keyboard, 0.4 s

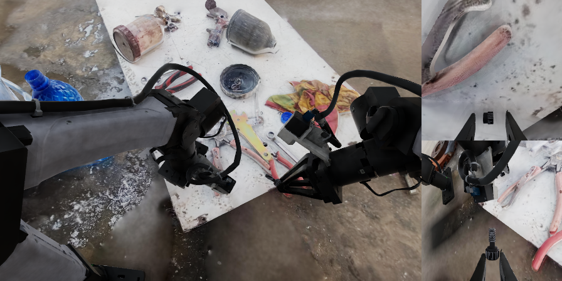R 115 446 139, -77 64 -5, 39 53 75, 13. L -82 548 199, -3 100 -2, -49 -3 -87, 32. Camera 562, -4 88 46, 100 5 0

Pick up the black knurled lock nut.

R> x13 L> a2 r15 s5 q25 l7 z2
